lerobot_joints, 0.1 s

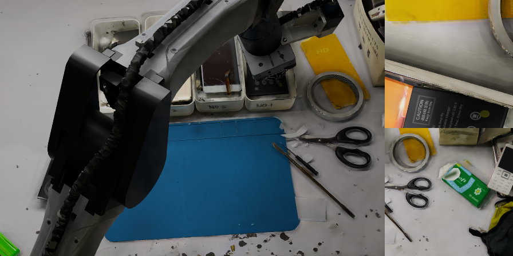R joints -14 76 99 -84 -7 -12, 272 -277 322, 48 0 -87, 0 -100 0, 93. L joints -32 143 130 -58 5 40, 464 -84 60, 22 -24 -94, -94 -29 -15, 49. Camera -4 5 704, 48 4 -88, 1 -100 -4
{"right_j1.pos": -13.6, "right_j2.pos": 76.5, "right_j3.pos": 99.2, "right_j4.pos": -84.4, "right_j5.pos": -6.5, "right_j6.pos": -12.3, "right_grip.pos": 100, "left_j1.pos": -32.5, "left_j2.pos": 142.9, "left_j3.pos": 129.6, "left_j4.pos": -58.1, "left_j5.pos": 5.1, "left_j6.pos": 40.5, "left_grip.pos": 52}

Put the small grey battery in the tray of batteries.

{"right_j1.pos": -13.6, "right_j2.pos": 76.5, "right_j3.pos": 99.2, "right_j4.pos": -84.4, "right_j5.pos": -6.5, "right_j6.pos": -12.3, "right_grip.pos": 100, "left_j1.pos": -32.1, "left_j2.pos": 145.1, "left_j3.pos": 129.4, "left_j4.pos": -57.3, "left_j5.pos": 4.9, "left_j6.pos": 40.4, "left_grip.pos": 66}
